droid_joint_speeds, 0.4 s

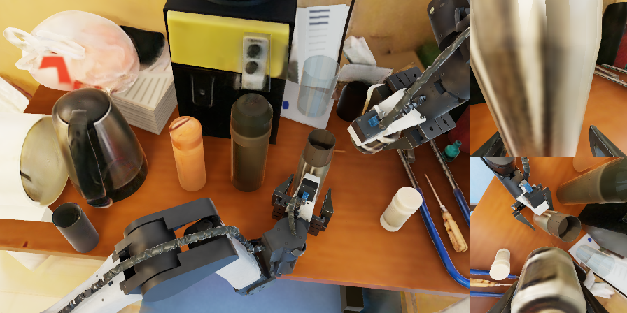R joints 4 90 106 -91 -17 -113, 295 -240 290, 23 31 -92, 83 44 35, 57. L joints -66 147 76 70 -41 1, 335 -174 53, 91 -42 -2, -42 -91 -2, 80. Camera -84 -3 735, 59 -2 -81, -1 -100 1

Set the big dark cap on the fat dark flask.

[0.00, 0.00, 0.00, 0.00, 0.00, 0.00, 0.83, 0.00, 0.00, 0.01, 0.00, -0.01, 0.00, 0.29]
